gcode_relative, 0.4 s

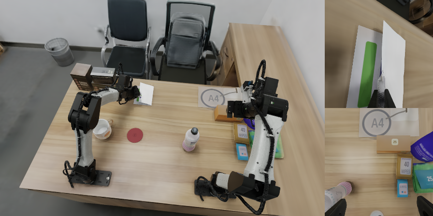R 272 -351 305, 48 0 -88, 2 -100 1, 94. L 511 148 46, 56 -39 -74, 12 -84 53, 8. Camera -152 -39 942, 54 2 -84, 9 -100 3

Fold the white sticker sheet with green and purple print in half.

T2 G91 G1 X-0.2 Y3.1 Z-10.8 A0.2 B0.2 C-0.1 S0.0
